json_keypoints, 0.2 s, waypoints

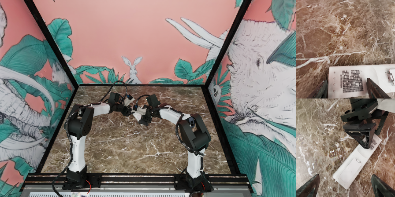R 372 -8 82, 23 59 -77, 97 -21 12, 86. L 473 70 27, 35 -68 -65, -80 -57 17, 64. Camera -119 -57 880, 63 0 -77, 1 -100 0
{"right": {"points": [344.9, -78.8, 174.7, 320.6, 3.3, 75.3, 423.6, -19.3, 88.2]}, "left": {"points": [431.1, 150.8, 105.0, 438.8, 45.6, 34.0, 506.4, 93.8, 19.8]}}

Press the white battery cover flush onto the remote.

{"right": {"points": [341.0, -73.0, 189.2, 342.2, 18.9, 95.5, 435.4, -30.6, 108.5]}, "left": {"points": [430.9, 150.9, 105.0, 438.8, 45.8, 34.0, 505.9, 93.5, 19.9]}}
